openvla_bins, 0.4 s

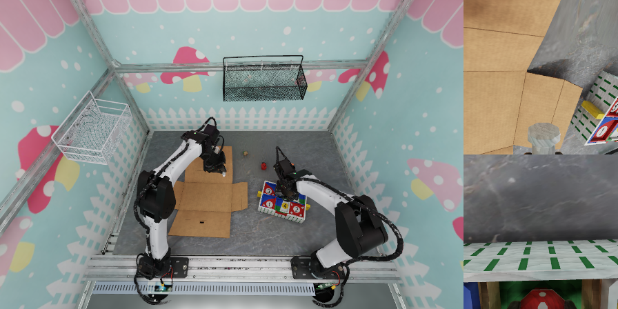R 248 185 902, 10 38 92, 95 24 -20, 29. L -40 74 873, 44 55 71, 89 -37 -26, 13. Camera 881, -1 -59 -80

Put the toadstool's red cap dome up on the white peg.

128 128 128 128 128 128 64 128 128 128 128 128 128 16
